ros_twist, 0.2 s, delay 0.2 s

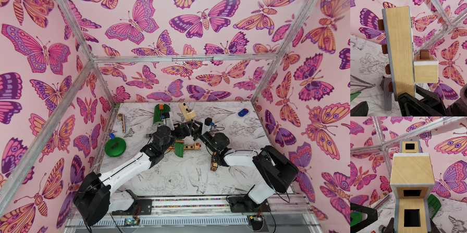R 363 -18 242, 77 62 16, 64 -74 -22, 31. L 334 25 272, 78 -61 -16, -36 -63 69, 94. Camera -105 73 888, 62 0 -78, -2 -100 -1

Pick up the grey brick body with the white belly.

right_twist: {linear: {x: 0.003, y: 0.001, z: -0.003}, angular: {x: 0.01, y: 0.00, z: 0.01}}
right_gripper: {position: 0.000}
left_twist: {linear: {x: -0.001, y: -0.001, z: 0.000}, angular: {x: 0.00, y: 0.00, z: 0.00}}
left_gripper: {position: 0.094}
